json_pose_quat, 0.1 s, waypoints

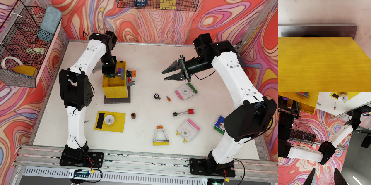R 307 -58 289, -18 91 -38, -93 -29 -24, 27. L 427 202 105, 0 -8 -100, 100 9 -1, 36. Camera -87 24 853, 48 3 -88, 6 -100 0
{"right": {"position": [0.307, -0.058, 0.289], "rotation": [0.409, -0.706, 0.436, 0.381], "gripper": 0.027}, "left": {"position": [0.427, 0.202, 0.105], "rotation": [0.027, 0.673, 0.739, -0.030], "gripper": 0.036}}

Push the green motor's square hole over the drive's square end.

{"right": {"position": [0.307, -0.057, 0.289], "rotation": [0.404, -0.706, 0.436, 0.384]}, "left": {"position": [0.430, 0.203, 0.107], "rotation": [0.034, 0.672, 0.740, -0.019], "gripper": 0.000}}
